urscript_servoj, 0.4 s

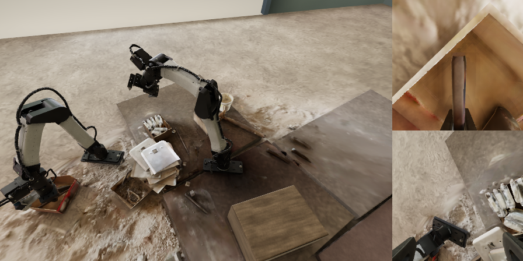R joints 64 110 123 -66 -1 57, 210 115 294, 25 55 -80, 19 -83 -52, 94. L joints 151 98 46 -32 2 13, -241 458 -8, -7 7 -99, 67 74 1, 9. Camera -529 -233 887, 65 6 -75, 10 -99 0
servoj([1.1100, 1.9183, 2.1413, -1.1444, -0.0261, 1.0034]) # right
rq_move(1) # right
servoj([2.6415, 1.7043, 0.7976, -0.5629, 0.0327, 0.2332]) # left
rq_move(230) # left

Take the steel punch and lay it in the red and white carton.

rq_move(0) # right
servoj([2.6377, 1.7079, 0.7644, -0.5144, 0.0387, 0.2281]) # left
rq_move(189) # left
